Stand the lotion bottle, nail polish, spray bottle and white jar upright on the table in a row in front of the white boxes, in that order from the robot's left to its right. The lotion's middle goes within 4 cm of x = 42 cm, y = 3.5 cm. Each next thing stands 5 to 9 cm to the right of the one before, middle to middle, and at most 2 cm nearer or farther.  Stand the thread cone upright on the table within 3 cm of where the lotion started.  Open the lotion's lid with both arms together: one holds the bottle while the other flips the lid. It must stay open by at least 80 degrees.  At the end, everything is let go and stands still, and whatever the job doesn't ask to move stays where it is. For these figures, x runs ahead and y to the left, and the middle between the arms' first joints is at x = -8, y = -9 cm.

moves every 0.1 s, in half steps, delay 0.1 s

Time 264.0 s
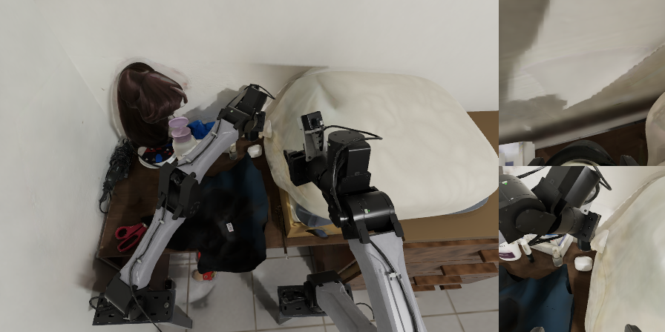C557 R529625344467547582593503536049 L508683416512572569598503480048

L498502514510494495490
L499500516515494494490
L500486519517496493490
L499478516515496494490
L499476515512496495490
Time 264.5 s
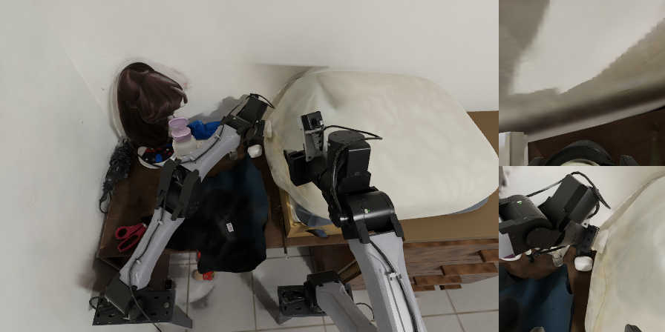C557 R529625344467547582593503536049 L508689416511572569598503481048

L496476511512496495490
L496476511512496495490
L496478511509496497490
L495476509509496497490
L495476509507498498490
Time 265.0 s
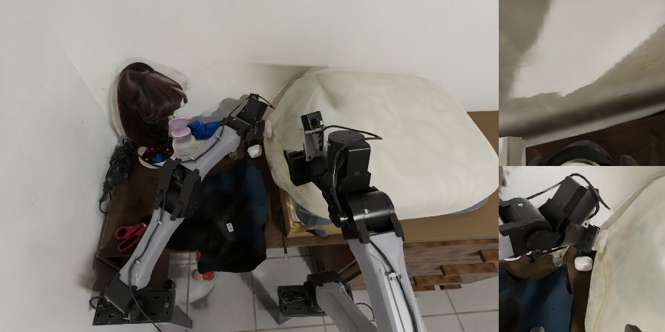C557 R529625344467547582593503536049 L508689417511570570598503481048

L496478507507498498490
L498478506505498497490
L498478506505498497490
L501478504
L501480504
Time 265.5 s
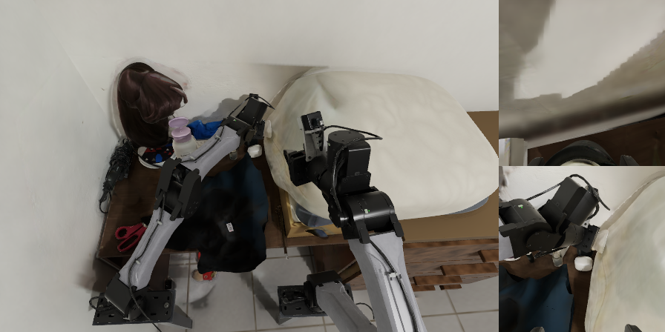C557 R529625344467547582593503536049 L508689417511570571598503482048

L503480503
L501482503
L503486503
L501492503
hold
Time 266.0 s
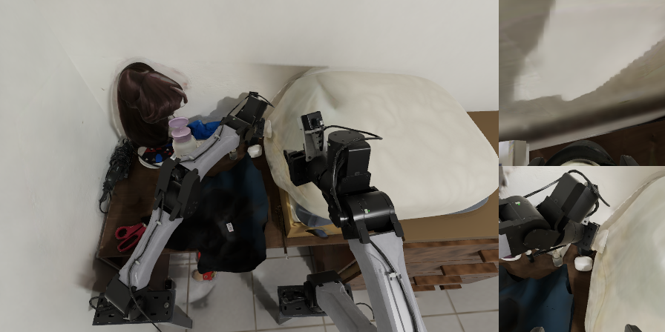C557 R529625344467547582593503536049 L508687417511569572598502483048

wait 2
L502504501
L501510503
L501516503
L500520500
L499526497
L497530497
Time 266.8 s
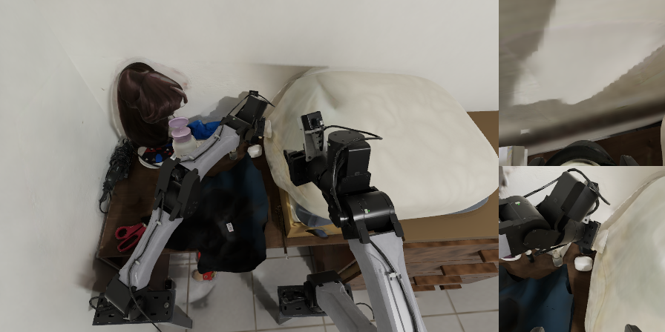C557 R529625344467547582593503536049 L508687418512567573598501483048

L497526495497500503520
L497518495497502503520
L497520495497502503515
L498524493495502503500
L499530491492502504500
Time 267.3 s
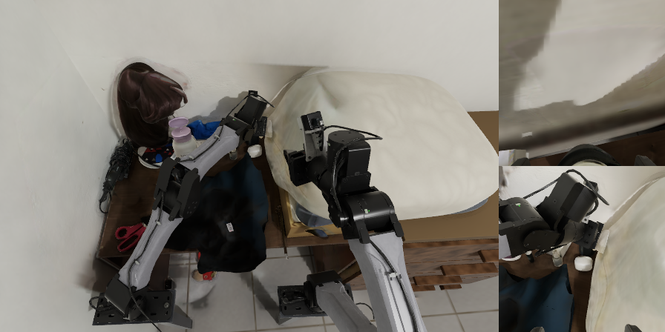C557 R529625344467547582593503536049 L508686419512566574599501483066

L499530491492502504500
L495510475492502504500
L493494458492502504500
L484460434
L483420423503504497500
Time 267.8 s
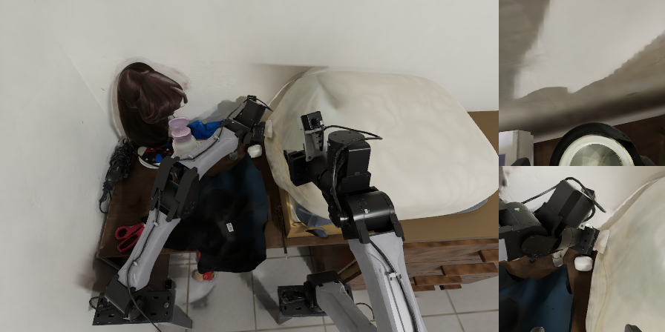C557 R529625344467547582593503536049 L505690413509571570598504483066

L466396411509508492500
L452392409513512492500
L438406406513516492500
L440418407513522494500
L435430408512526495500
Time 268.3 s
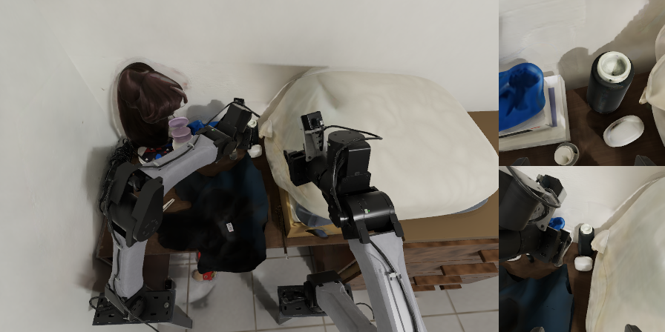C557 R529625344467547582593503536049 L493670390515567573597503478066

L428434409512528495500
L430436412514528496500
L435438414514528496500
L453452430511526497500
L465468445507524498500
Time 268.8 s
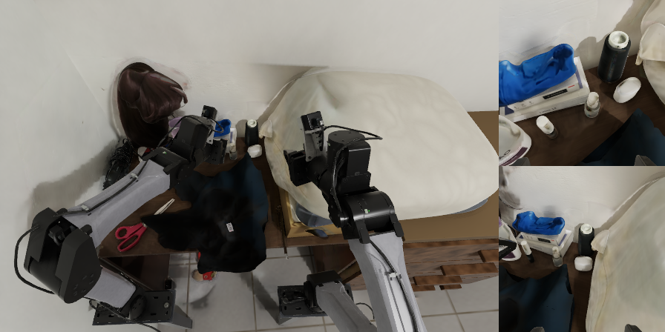C557 R529625344467547582593503536049 L476655370525559577594502467066

L486492470502518501500
L500512487497514503500
L509520497494512504500
L508522501494510504500
L508522501492508504500
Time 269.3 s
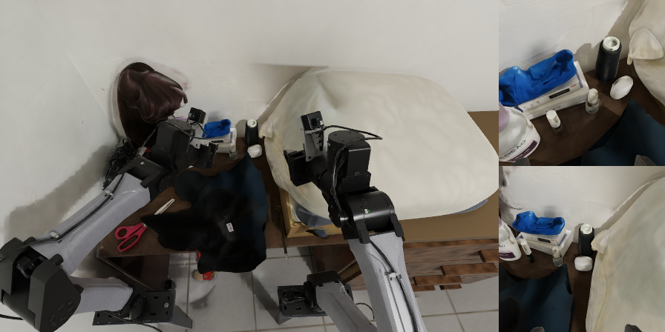C557 R529625344467547582593503536049 L474651366530556577593502463066

L506522500493506502500
L506522502493506502500
L503520503495504503500
L501520503495502503500
L501514503
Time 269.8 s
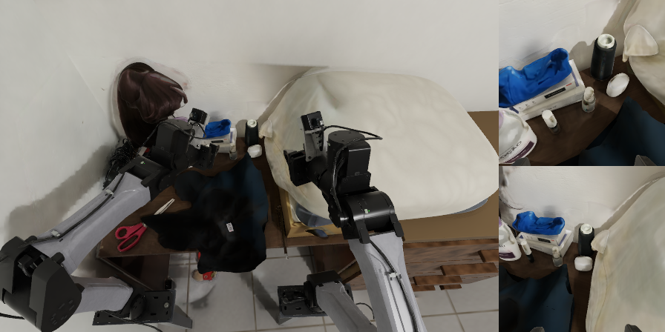C557 R529625344467547582593503536049 L475653366532557575591502459066

L500508500
L498504499
hold
hold
hold
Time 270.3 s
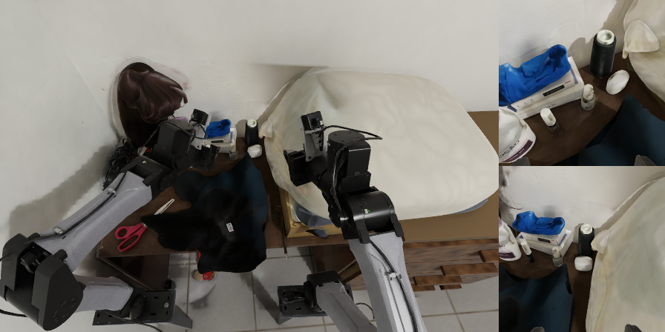C557 R529625344467547582593503536049 L475653366532558575591502459066

hold
hold
hold
hold
hold
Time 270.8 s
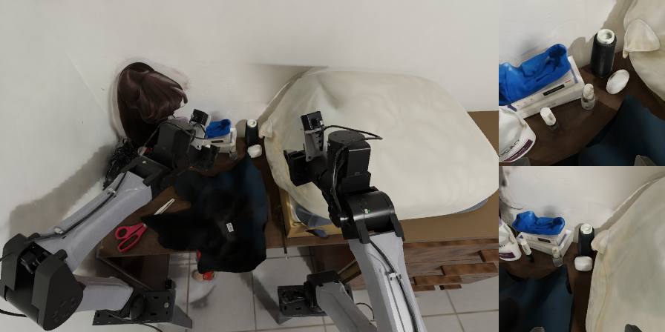C557 R529625344467547582593503536049 L475654366532558575591502459066

hold
hold
hold
hold
hold
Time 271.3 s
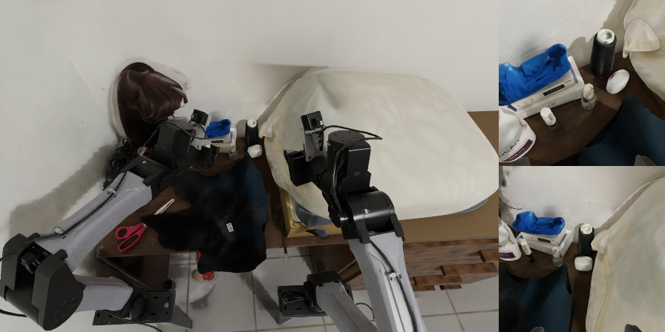C557 R529625344467547582593503536049 L475654366532558575591502459066

done
